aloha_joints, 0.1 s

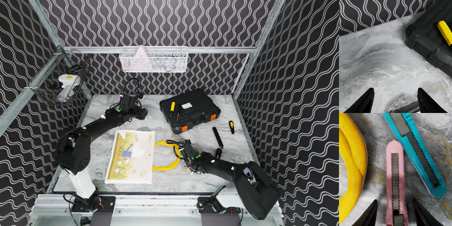R joints 39 76 29 -21 12 27, 221 -171 14, 41 7 -91, 17 -99 0, 49. L joints -22 106 79 -14 0 0, 480 107 152, 69 -28 -67, -38 -92 0, 59. Camera -120 -68 882, 62 1 -78, 1 -100 0
[-0.380, 1.857, 1.373, -0.249, 0.007, -0.003, 0.64, 0.677, 1.320, 0.499, -0.360, 0.213, 0.467, 0.53]

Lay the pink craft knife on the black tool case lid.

[-0.380, 1.857, 1.373, -0.249, 0.007, -0.003, 0.64, 0.676, 1.320, 0.499, -0.360, 0.211, 0.466, 0.09]
